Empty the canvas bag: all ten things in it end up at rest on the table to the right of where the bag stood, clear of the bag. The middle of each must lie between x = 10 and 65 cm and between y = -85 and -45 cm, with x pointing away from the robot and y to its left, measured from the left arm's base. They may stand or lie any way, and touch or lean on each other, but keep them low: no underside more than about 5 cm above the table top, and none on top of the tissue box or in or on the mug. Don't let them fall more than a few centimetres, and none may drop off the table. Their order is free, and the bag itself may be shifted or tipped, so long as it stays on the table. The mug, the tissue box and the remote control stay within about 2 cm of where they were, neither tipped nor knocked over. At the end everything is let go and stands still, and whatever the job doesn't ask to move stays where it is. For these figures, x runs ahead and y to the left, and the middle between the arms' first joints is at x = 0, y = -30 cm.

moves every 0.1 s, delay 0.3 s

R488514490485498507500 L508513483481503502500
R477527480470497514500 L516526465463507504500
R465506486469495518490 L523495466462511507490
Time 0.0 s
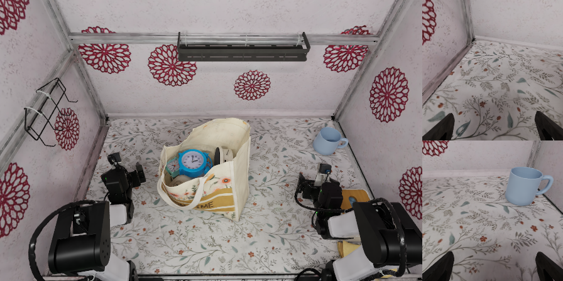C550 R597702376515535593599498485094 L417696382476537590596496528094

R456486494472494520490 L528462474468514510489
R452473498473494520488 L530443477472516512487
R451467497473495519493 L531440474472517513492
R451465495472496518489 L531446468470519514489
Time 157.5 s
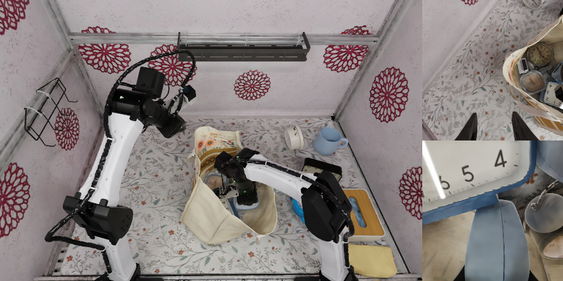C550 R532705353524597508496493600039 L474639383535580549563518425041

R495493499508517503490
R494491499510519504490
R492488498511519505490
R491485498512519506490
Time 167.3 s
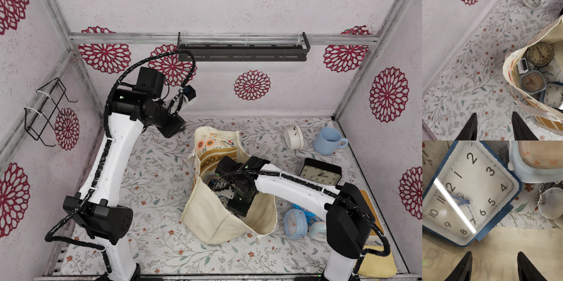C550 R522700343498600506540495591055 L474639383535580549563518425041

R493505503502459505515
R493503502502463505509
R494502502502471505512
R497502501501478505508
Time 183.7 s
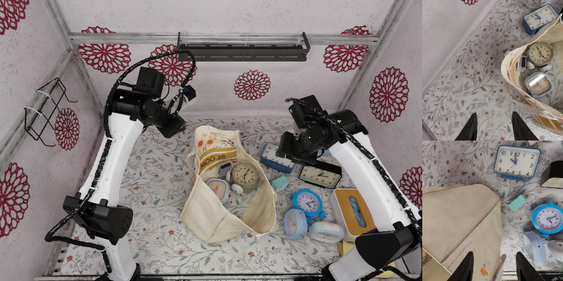C550 R554650362483592535594525479044 L474639383535580549563518425041

R420507494518474503500
R423525502518477503500
R440545507519479500500
R451549509522479500500
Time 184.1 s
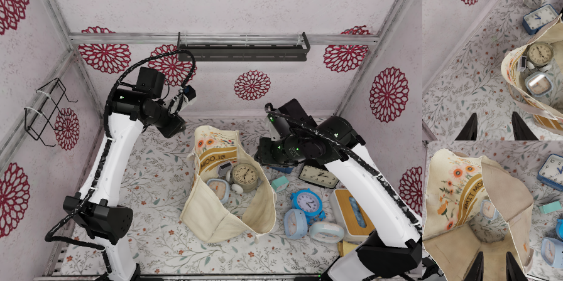C550 R530641352466585540594531514025 L474639383535580549563518425041

R468552511525474496510
R476549514528469494510
R482542519531464490522
R484537522532460487517
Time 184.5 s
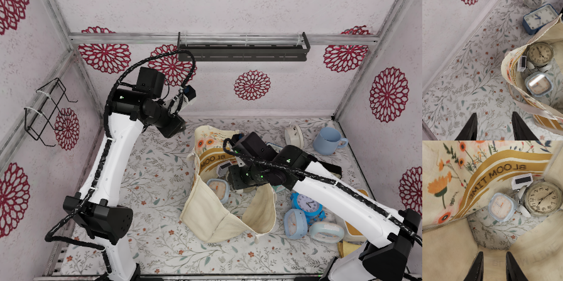C550 R514664348464586537590521538027 L474639383535580549563518425041

R485528525533458485526
R486525527531459483517
R488525527528462482523
R492525527525465482515
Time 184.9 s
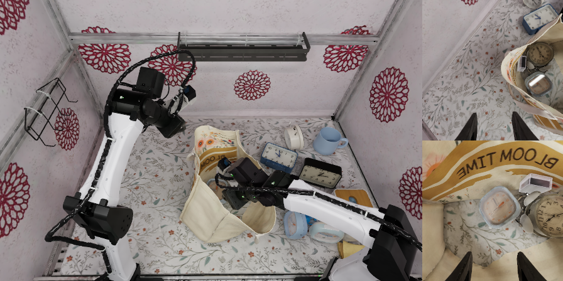C550 R513685349463584540573499568055 L474639383535580549563518425041

R497522522520472485519
R499520518515479488511
R498511513510486493506
R496505510507492496500
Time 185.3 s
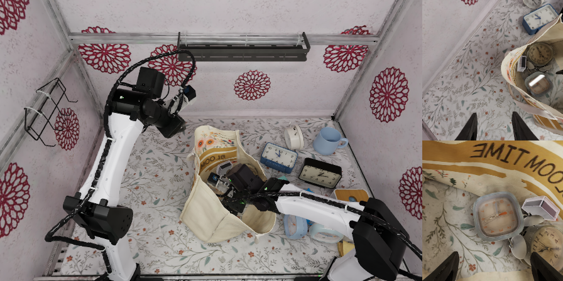C550 R511696354463582544541472587085 L474639383535580549563518425041

R496500508505495499500
R496500507504497500500
R496500506503498500500
R497501505
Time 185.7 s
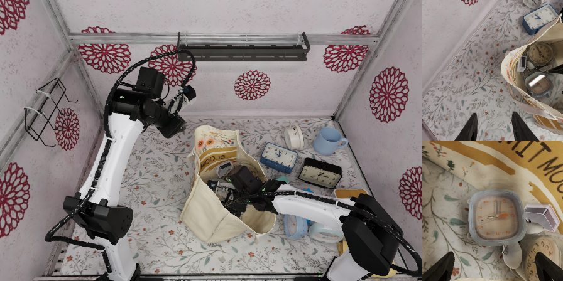C550 R512700356464582545526462589093 L474639383535580549563518425041

R498501505
R499500504
R499499502
hold
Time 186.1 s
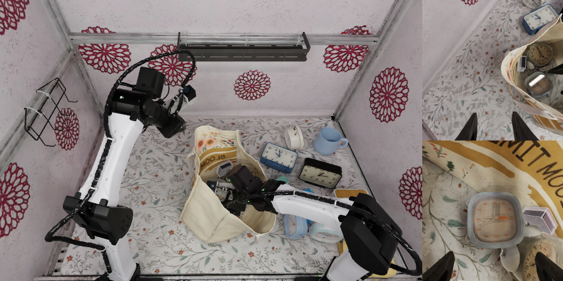C550 R511700357463581546524461589093 L474639383535580549563518425041

hold
hold
R508502494490517505500
R515505488481533509500
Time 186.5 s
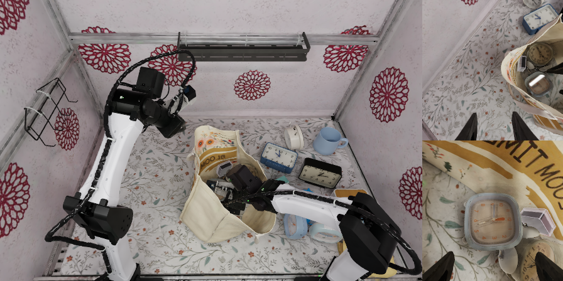C550 R511700358463580547524460588093 L474639383535580549563518425041

R515502486476543513491
R511496486475546516491
R501490491478546518478
R494489493479545520482
R489493494480543520469
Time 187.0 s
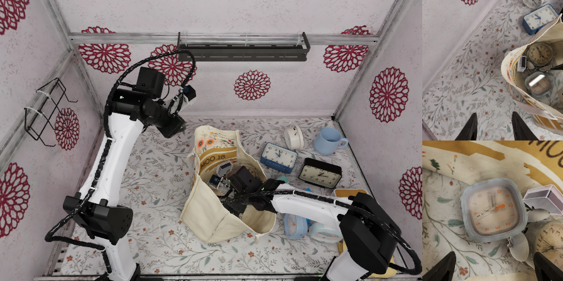C550 R515702356469585544550475583087 L474639383535580549563518425041

R486498494479541520478
R483502494478541521467
R480502494477541522477
R476500495476543524472
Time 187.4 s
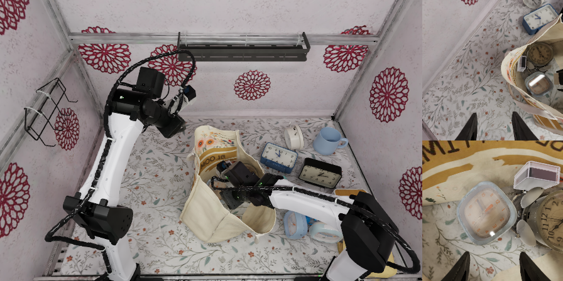C550 R514699356471586541583501556051 L474639383535580549563518425041

R474500497474544526483
R477502498473546525485
R481504498471547524494
R487504502471549520500
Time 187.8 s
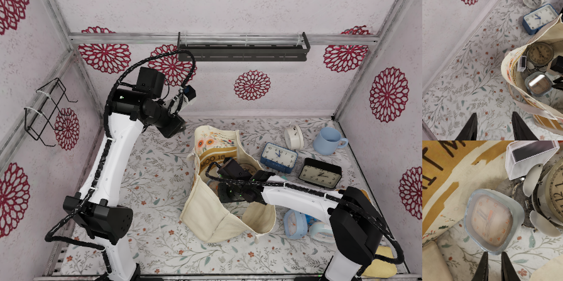C550 R509701357469588536595527516010 L474639383535580549563518425041

R492503506471550517500
R495498514474548513500
R499494521476547509500
R494486529482538508500
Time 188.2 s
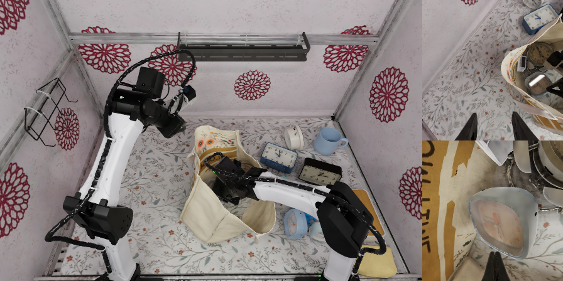C550 R503703357464589529583544466000 L474639383535580549563518425041

R488480534488530508500
R493486520492518505500
R500495505494510502500
R506503493494505499500
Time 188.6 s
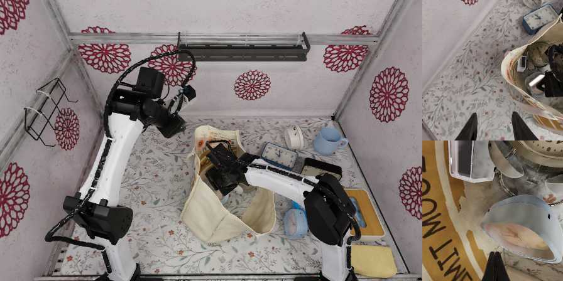C550 R499700367465589528555544429000 L474639383535580549563518425041

R505505492494503498500
R505504493495502498500
R504503493496501498500
R503502496497501499500
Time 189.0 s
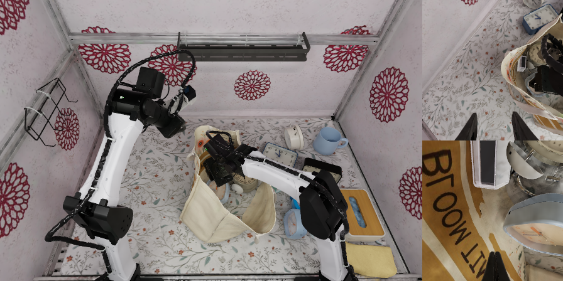C550 R497697372464588530544544422000 L474639383535580549563518425041

R501501498
hold
hold
R499498501
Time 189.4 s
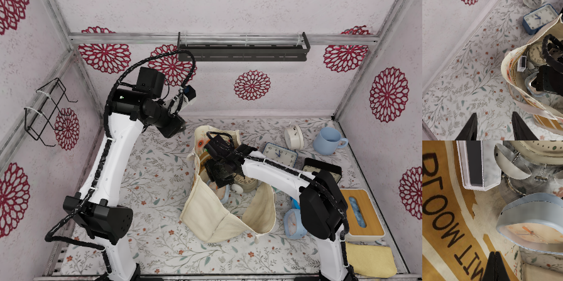C550 R498698370466590527544541420000 L474639383535580549563518425041

R499499501
hold
hold
R496507504502497499500
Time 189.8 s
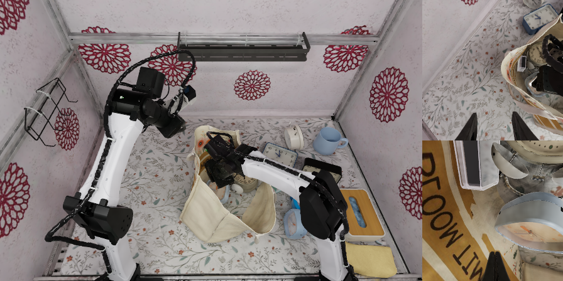C550 R499698370467590527544540419000 L474639383535580549563518425041

R493514506503494498500
R491520509504491497500
R489522510505489497500
R488520511506488497500
R487517512507488498500
R489509509507490499500
R493504506505493500500
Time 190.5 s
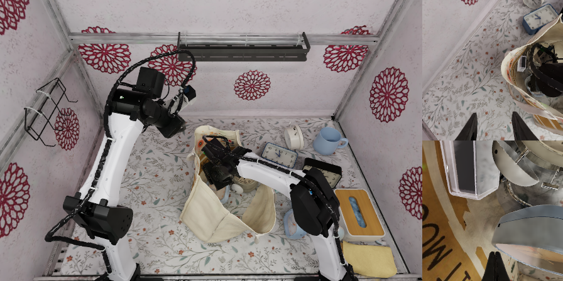C550 R497706372468591525550539422000 L474639383535580549563518425041

R501502498504496500500
R507503492503497500500
R512505487502497499500
R517502482
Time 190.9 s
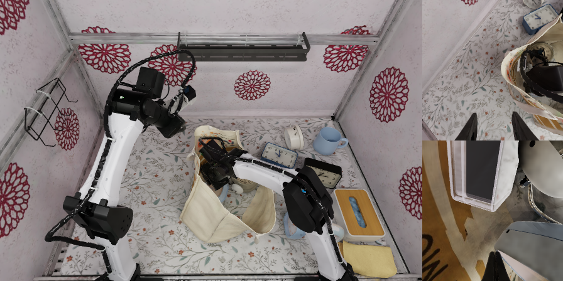C550 R495709374467591526556541428000 L474639383535580549563518425041

R519500480
R521503478
R522505478499499497500
R522507477499499497500
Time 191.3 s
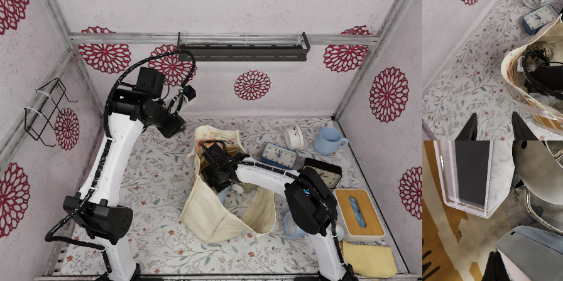C550 R496711373465589528555544430000 L474639383535580549563518425041

R522510478499499497500
R522511478499499497500
R519510481498499496500
R516510483497499495500
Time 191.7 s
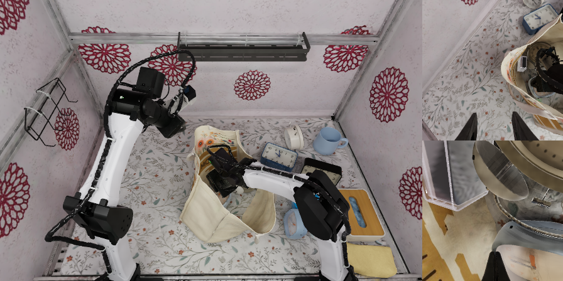C550 R501710368464589529555546430000 L474639383535580549563518425041

R513510486497499495500
R513510486497499495500
R514495487497499495500
R513480489496499495500
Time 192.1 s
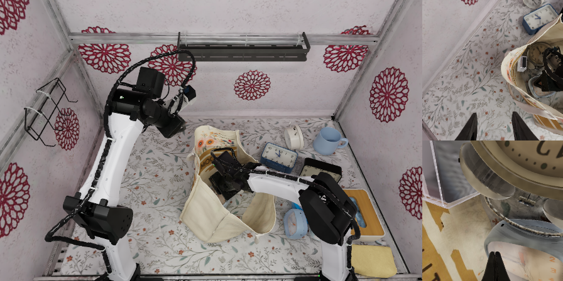C550 R502710367463587531555548431000 L474639383535580549563518425041

R513473489501487490514
R509465490506475488511
R506467492513460485522
R505470492518449483514
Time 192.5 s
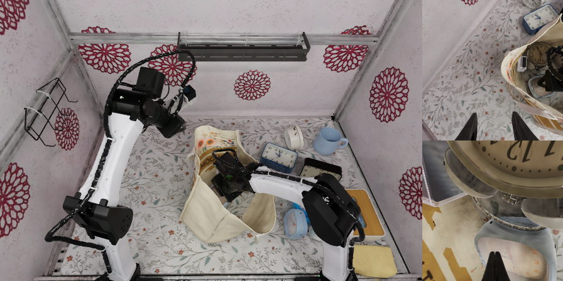C550 R506710363467590527558542430001 L474639383535580549563518425041

R505476492521441480521
R505479494522438479514
R503480494523436478519
R502480494523435479513
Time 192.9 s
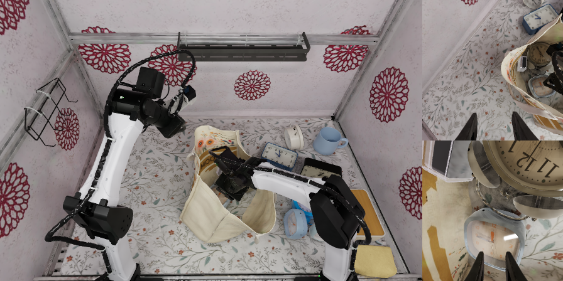C550 R510706359474594521584533457028 L474639383535580549563518425041

R502479495523434479520
R503480496523434478514
R505484494523434477521
R505486493523434477514
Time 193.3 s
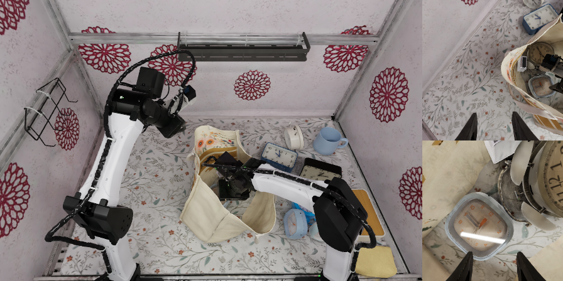C550 R513705356482596521597514519053 L474639383535580549563518425041

R505486492522434477523
R503483494523435478517
R498482500518453487509
R493483505513471494500
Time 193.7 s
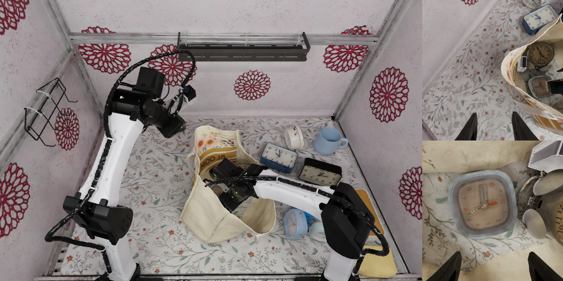C550 R516704352490596526566487574080 L474639383535580549563518425041

R490484509510485500500
R489486509508492503500
R489487508506495504500
R489487507506497505500
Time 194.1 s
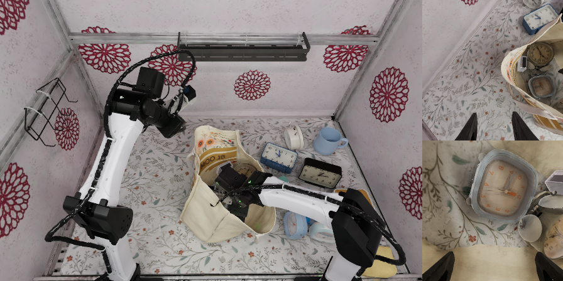C550 R519702349493595532524471593093 L474639383535580549563518425041

R490488505505498505500
R492490504504499504500
R495494502502500503500
R498498501
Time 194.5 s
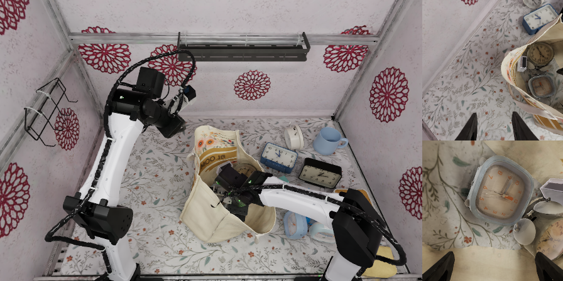C550 R518701350491593535519468593093 L474639383535580549563518425041

hold
hold
hold
R517509504497487488494
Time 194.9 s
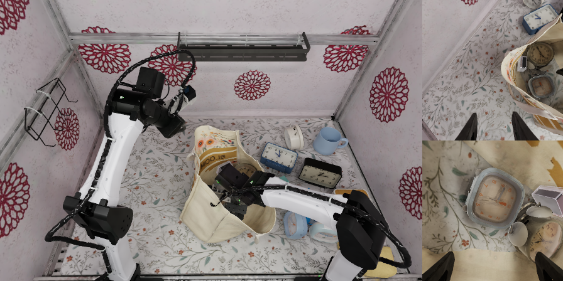C550 R516699351488592537519465592093 L474639383535580549563518425041

R534518509494473475494
R533521513492465470489
R528522518490463469492
R513518514488461474493
R505514509487461477500
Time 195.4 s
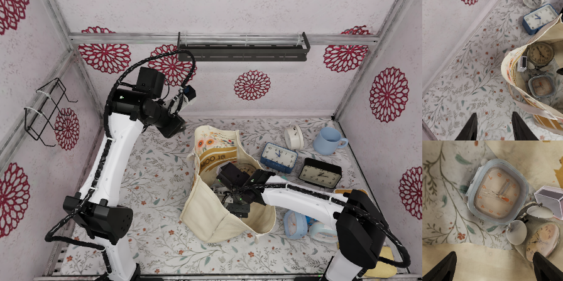C550 R519700352492593535503465594086 L474639383535580549563518425041

R499511506486462482500
R497513503485464484500
R496515500483467489506
R494516497481470492506
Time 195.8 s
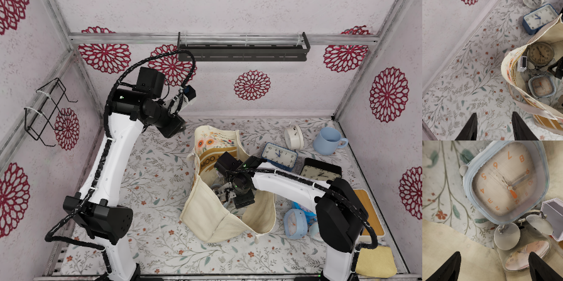C550 R521703359502596529463474589077 L474639383535580549563518425041

R491514494480474497508
R487511492479477501500
R484508489479481506506
R482507487478483509500
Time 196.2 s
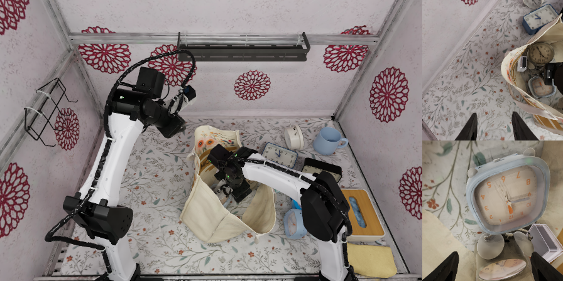C550 R515703362502598521436485575084 L474639383535580549563518425041

R484506491481488509505
R485506496484491508500
R493508495487495505500
R500511492489497501500
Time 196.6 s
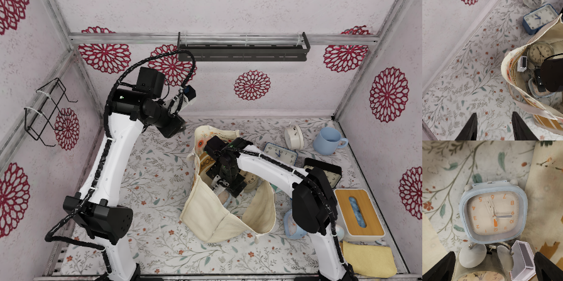C550 R508702363491599509424487563091 L474639383535580549563518425041

R505513490490499499500
R506514491491499498500
R506513492492500498500
R506514493492500497500
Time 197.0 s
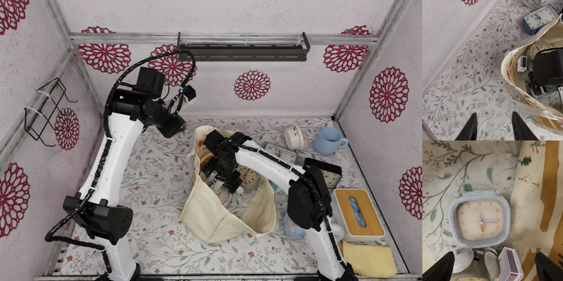C550 R504700364483598503421484559093 L474639383535580549563518425041

R506512494493500497500
R504509496495500498500
R502502498
R500498499
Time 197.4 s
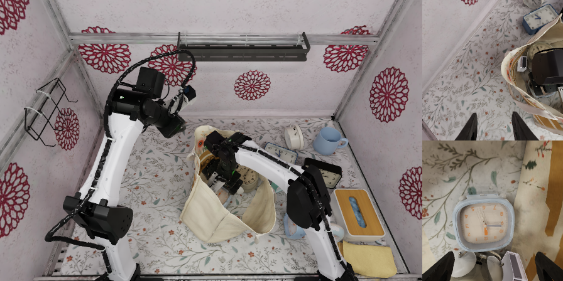C550 R504702363484599499421488560093 L474639383535580549563518425041

R499497500
R499497501
R499497501
R499498501
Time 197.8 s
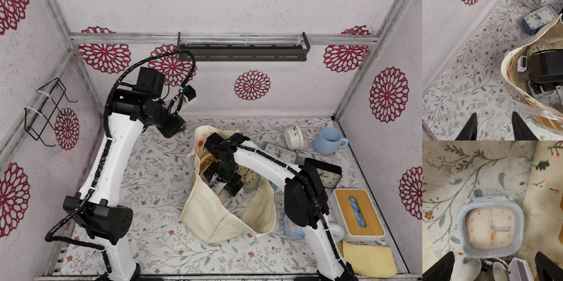C550 R505704362486599495421491560093 L474639383535580549563518425041

hold
hold
R499501499501499500500
R499504497502498500500
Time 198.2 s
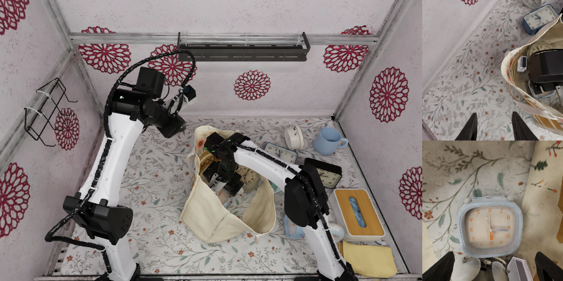C550 R505704362485599495421491560093 L474639383535580549563518425041

R498509496501498500500
R499513496500499499500
R499512498500499499500
R498512499500499498500
R499511498
R500511497
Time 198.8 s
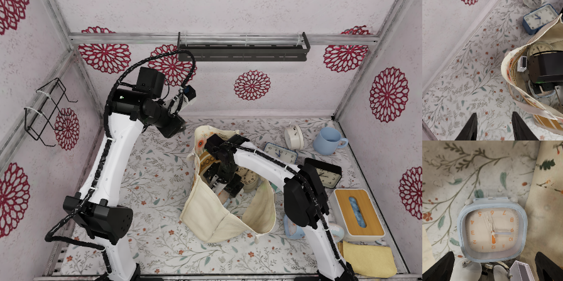C550 R505706362486599495420491560093 L474639383535580549563518425041

R499510497
R499510497
R499510498
R499510498
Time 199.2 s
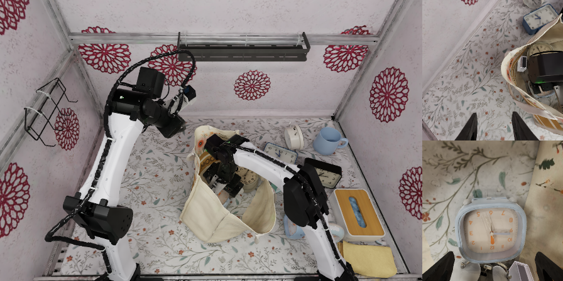C550 R505707362485599495420491560093 L474639383535580549563518425041

R500509498
R500506498
R501503499
R501502500
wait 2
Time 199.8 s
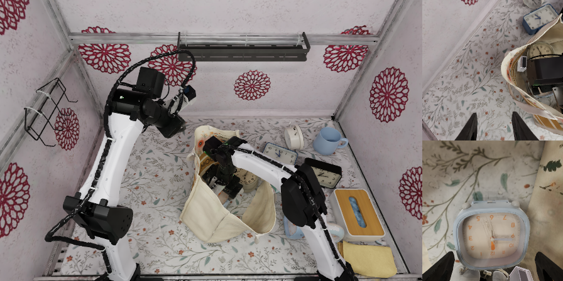C550 R505709361487599494420493559093 L474639383535580549563518425041

hold
R500503498
R499505496499500500500
R498508496498500499500
R497509497
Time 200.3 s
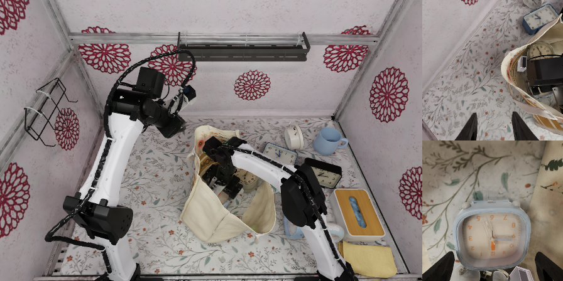C550 R505709361487599495420493559093 L474639383535580549563518425041

R496512498498500499500
R497513498497500498500
R498514497497500498500
R497511498497500498500
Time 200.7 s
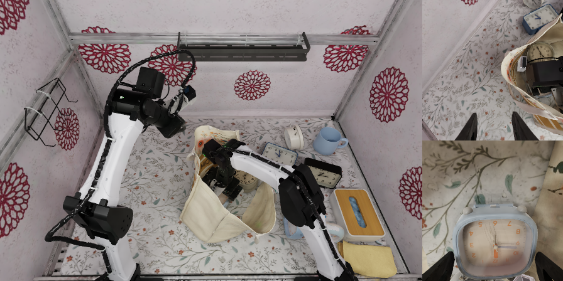C550 R505712360489599493419494558093 L474639383535580549563518425041

R497504499
R496500500
R497496501500500501480
R497495501500501501480
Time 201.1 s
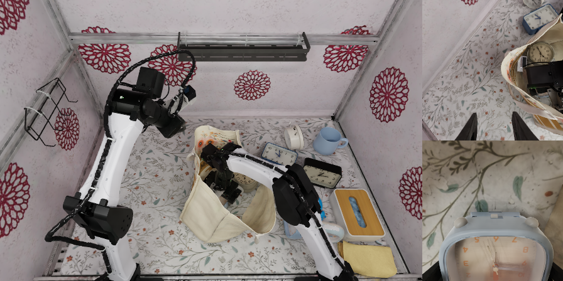C550 R505718359492599490419499558093 L474639383535580549563518425041

R497495501500501501482
R497495501500501501482
R497495501500500501482
R497495501
